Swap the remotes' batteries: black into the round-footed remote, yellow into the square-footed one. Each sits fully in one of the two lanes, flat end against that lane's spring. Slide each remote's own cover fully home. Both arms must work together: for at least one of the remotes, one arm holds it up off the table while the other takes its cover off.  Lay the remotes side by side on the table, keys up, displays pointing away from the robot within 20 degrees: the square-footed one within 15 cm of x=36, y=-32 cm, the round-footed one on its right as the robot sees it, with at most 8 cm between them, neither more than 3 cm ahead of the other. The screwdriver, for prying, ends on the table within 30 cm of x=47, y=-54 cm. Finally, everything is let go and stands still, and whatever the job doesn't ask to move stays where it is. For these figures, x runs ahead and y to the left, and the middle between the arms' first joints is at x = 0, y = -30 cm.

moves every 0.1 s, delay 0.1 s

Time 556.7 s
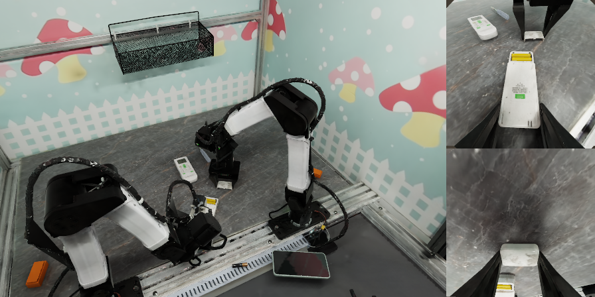C539 R501689430501600500599499486053 L483688387515559579598501480054

R500500500500500500505
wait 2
R499490500
R498480501
R497471501
R495463502
R490467492501501501500
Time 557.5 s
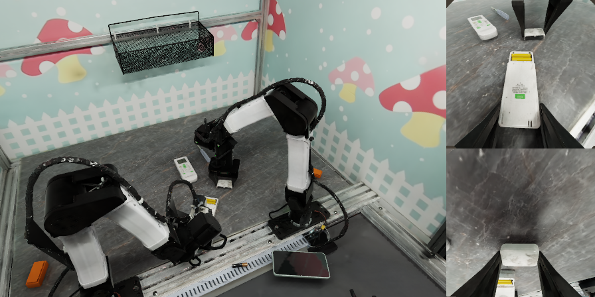C539 R501686430502600499599498486053 L483688387515559579598501480054

R487473480500502501500
R483482468500503500500
R479487462500505500500
R477489464501507501500
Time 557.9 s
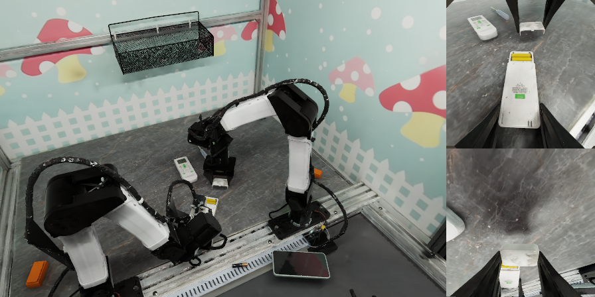C539 R496681424502600499599497486053 L483688387515559579598501480054

R476491467501508502500
R482497477501508501500
R488504485500507500500
R493508495500506500500
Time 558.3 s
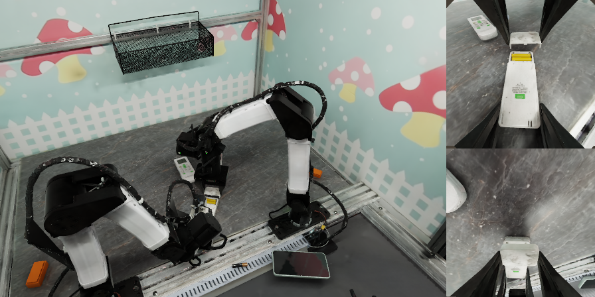C539 R491680414501600499599499484053 L483688387515559579598501480054

R494509499501504501500
R495508499
R497508499
R497506499
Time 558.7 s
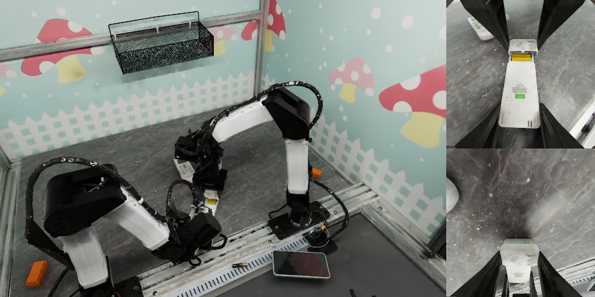C539 R490683413502600499598498480053 L483688387515559579598501480054

R497505499
R498503499
R499503499
R499502499
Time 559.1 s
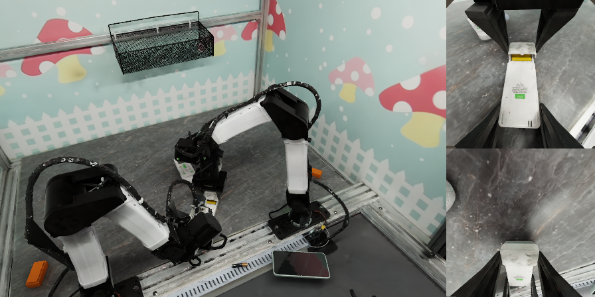C539 R489684413501600499598499479053 L483688387515559579598501480054

hold
hold
hold
hold
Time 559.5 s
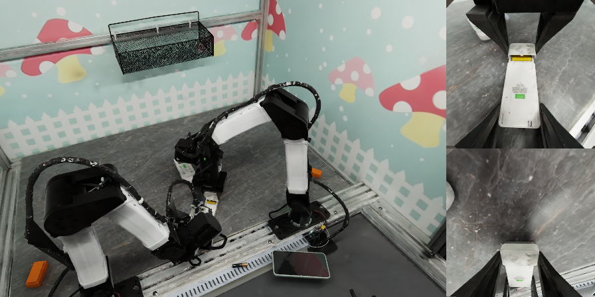C539 R489685413501600499598499479053 L483688387515559579598501480054

hold
hold
hold
R499500501
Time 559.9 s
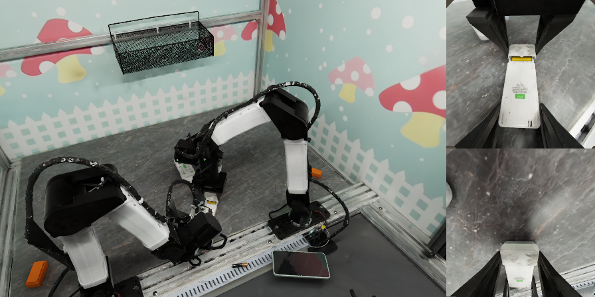C539 R489685413501600499598498479053 L483688387515559579598501480054

R499502501
R499502501
R499501501
R499503501
R500505501
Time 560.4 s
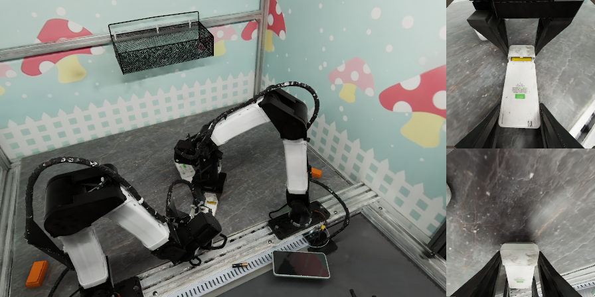C539 R489685413501600499598498479053 L483688387515559579598501480054

R500507501
R501508501
R501510501
R501512501
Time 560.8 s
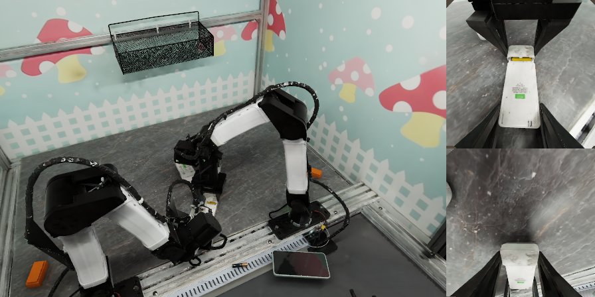C539 R488686413501600500598499479053 L483688387515559579598501480054

R502513501
R503514501
R503514501
R503513501
R503513501
R503513501
R503513501
R503513501
R503513501
R503513501
R503513501
R503513501
R503513501
R503513501
R503513501
R504512500
R506511500
R507510500
R507509500
R508510500
R507511500
R507513500
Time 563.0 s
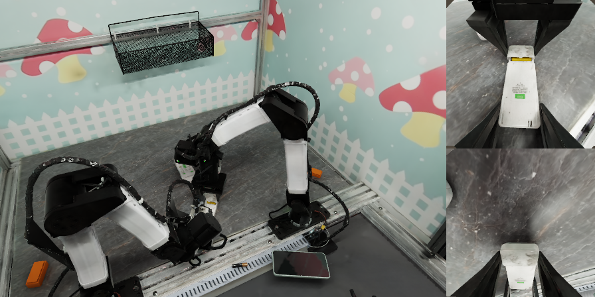C539 R488686413500600500598500479054 L483688387515559579598501480054

R507514500
R508514500
R508514499
R508514500
R508514500
R508514500
R508514500
R508514500
R508514500
R508514500
R508514500
R508514499
R508514500
R508514500
R509511499
R509509499
R510507499
R510505499
R509506499
R509505499
R509506499
R509506500
R508507500
R508509500
R508511500
R507513500
R507513500
R508514500
R508514499
R509514499499500497500
R509514499499500497500
R509514499499500497500
R509514499499500497500
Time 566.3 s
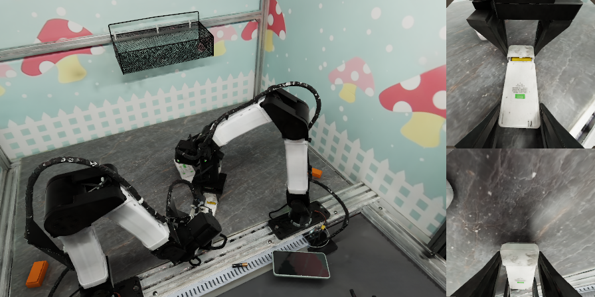C539 R488686413499600500598501479054 L483688387515559579598501480054

R509514499499500497500
R509514499499500497500
R509514499499500497500
R509514499499500497500
R509514499499500497500
R509514499499500497500
R509514499499500497500
R509514499499500496500
R511514500499500496500
R513513501499500496500
R513513502499500496500
R513513503499500497500
R512513504499499497500
R512513506499499496500
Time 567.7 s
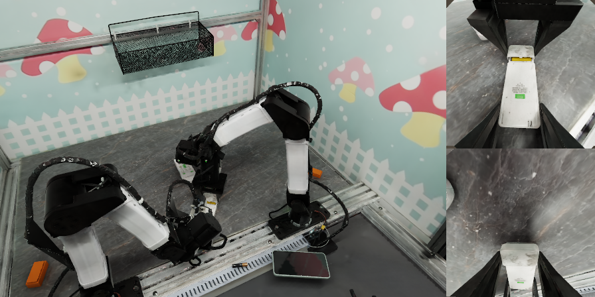C539 R488686413498600500598502479054 L483688387515559579598501480054

R512513505499499496500
R512513505499499496500
R512513505500499496500
R512513505500499496500
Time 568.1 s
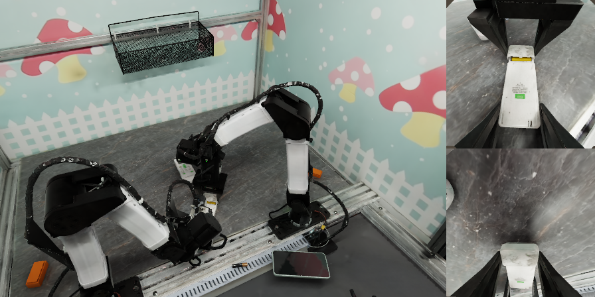C539 R488686413497600499598503479053 L483688387515559579598501480054

R512513505500499496500
R512513505500499496500
R512513505500499496500
R512513505500499496500
R512513505500499496500
R512513505500499495500
R512513505500499496500
R512513505500499496500
R512513505500499496500
R512513505500499496500
R512513505500499495500
R510513504500499493500
R508512503499499491500
R506511503499499489500
R504510502499499488500
R503509500499499489500
R502507500499500489500
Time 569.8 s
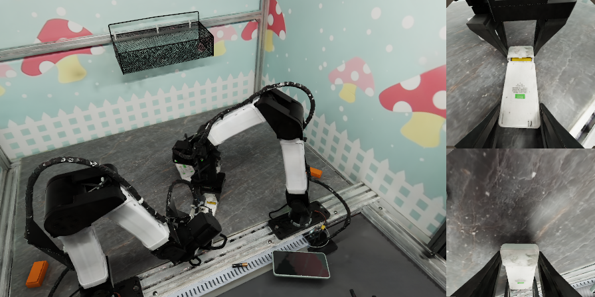C539 R488686413505600497598494479053 L483688387515559579598501480054

R502507501500500492500
R502506502500500495500
R503504501
R504503501
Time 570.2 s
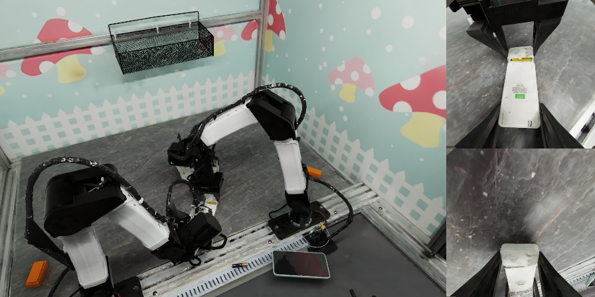C539 R488687413512599496597488479053 L483688387515559579598501480054

R505501501
R506500500
R506500500
R506500501
R506500500
R506500500
R506500500
R507500500
R506500500
R506500500
R506500500
R505500500
R503500500 L498501499
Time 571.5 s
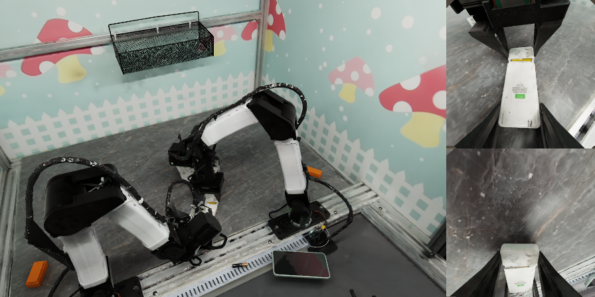C539 R489687413512599497597487479053 L483688387516559579598500481054

R502500500 L497501499
R502500500 L497502499
R502500500 L498501499
R502500499 L497502499
R502500499 L497502499
R502500499 L497502499
R502500500 L497502499
R502500500 L497502500
L497501500
L497501499
R502501499501500502500 L498502499
R502503499501500504500 L497501500
R502505499501500506500 L497501500
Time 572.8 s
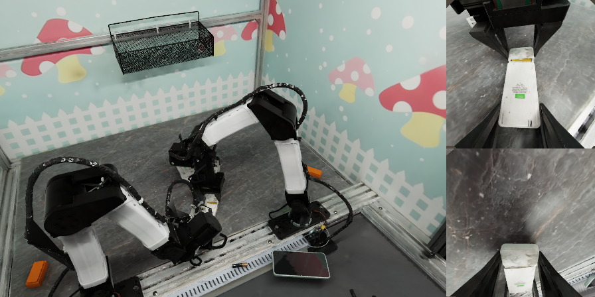C539 R489687413512599497597488479053 L483688387516559579598499480054

R501506500502500507500 L497502500
R500507500501500505500 L497501500
R499508500501500504500 L497501500
R499508500 L497501500
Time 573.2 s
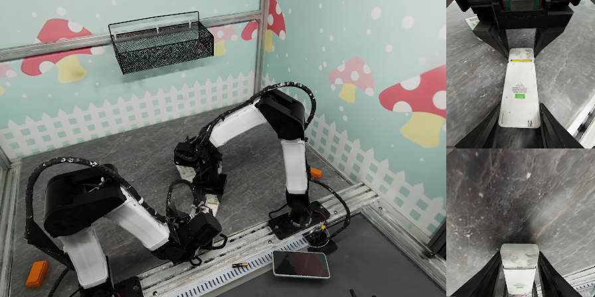C539 R490687413504600499598496479053 L484688386517559579598500480054

R499509499 L497501500
R499509499 L497501500
R499509500 L497501500
R499508500 L497501500
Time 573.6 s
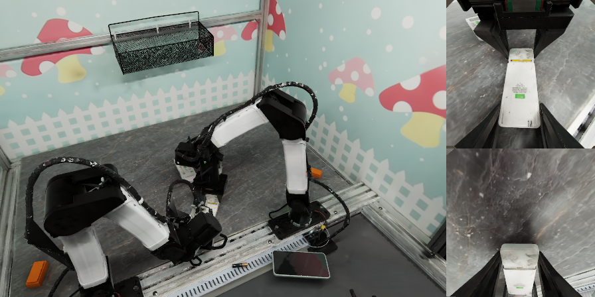C539 R490687413503600499598497479053 L483688386516559579598500480054

R499508500 L497501500
R499508500 L498501500
R499508500 L498501500
R499508500 L497501500
R499508500 L498501500
R499508500 L498501500
R499508500 L498501500
R500508500 L498501500
R500508500 L498501500
R500508500 L498501500
R500508500
R500509498
R499509496
R499509494
R499509492
R498509489
R498509487
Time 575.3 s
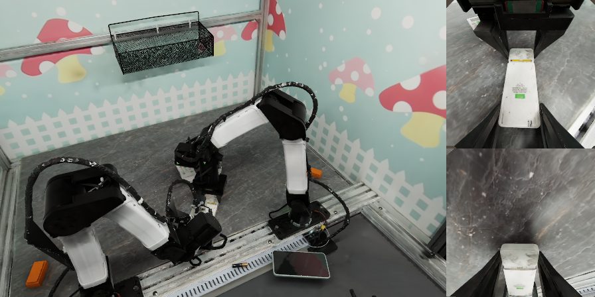C539 R489687413502600501598498479054 L483688386516559579598500480054

R498509486
R497509484496499500500
R497509484496499500500
R497509483495499500500
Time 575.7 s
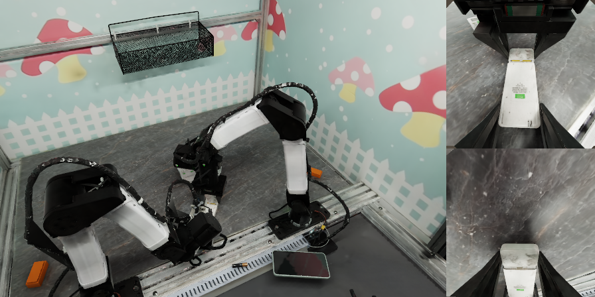C539 R489687412503600504598498478054 L483688386516559579598500480054

R498509483495499500500
R498509483494499500500
R498509484494499500500
R498509484494499500500
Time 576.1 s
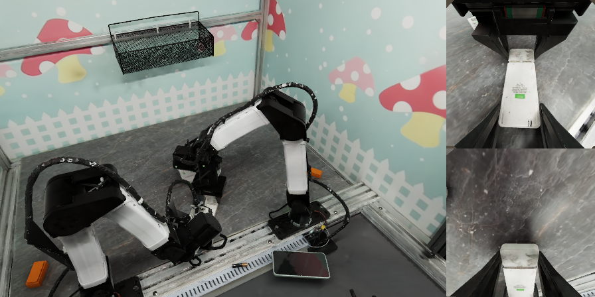C539 R489687412503600505598499478054 L483688386516559579598500480054

R498509484493499500500
R498509484493499500500
R498509484493499500500
R498509484493499500500
R498509484493499500500
R498509484493499500500
R498509485493499500500
R498509485493499500500
R498509484493499500500
R498509484493499500500
R498509485493499500500
R498508484492499500500
R498507484490499500500
R497506483489499501500
R497505483488499501500
R497505483488499501500
R497505483489498501500
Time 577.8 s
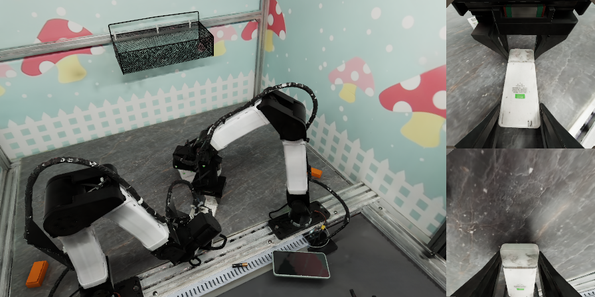C539 R489687411502600505597499478054 L483688386515559579598501480054

R497505484490498500500
R498505484490498500500
R498505485491498500500
R499505488493499500500
